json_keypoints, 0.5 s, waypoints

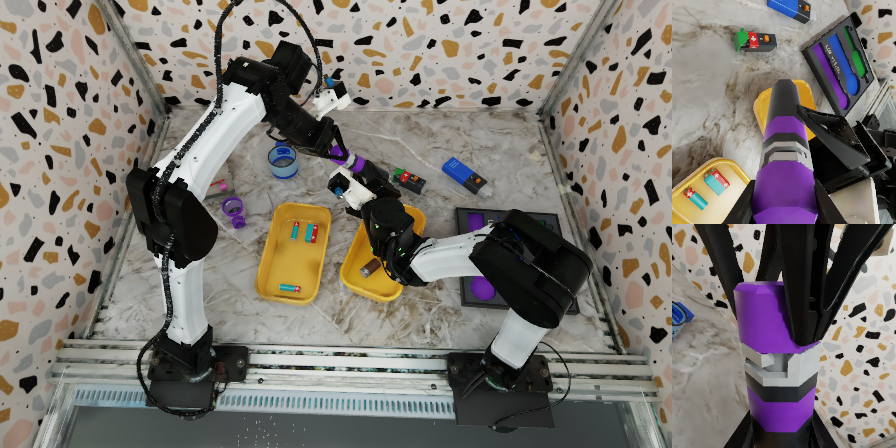R 368 -29 194, 97 23 -2, 17 -69 70, 35. L 368 25 246, 1 -64 -77, -56 -64 52, 35. Camera -136 0 842, 50 3 -87, 3 -100 -2
{"right": {"points": [250.9, -56.0, 196.3, 363.0, -9.9, 174.9, 372.5, -47.9, 213.2]}, "left": {"points": [366.5, 102.4, 338.2, 352.5, 7.9, 260.5, 383.3, 42.9, 231.7]}}

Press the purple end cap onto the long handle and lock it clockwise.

{"right": {"points": [251.2, -62.8, 191.3, 365.4, -24.7, 172.9, 372.1, -53.4, 202.1]}, "left": {"points": [365.5, 96.9, 335.6, 355.4, 8.5, 252.5, 378.7, 35.1, 231.5]}}
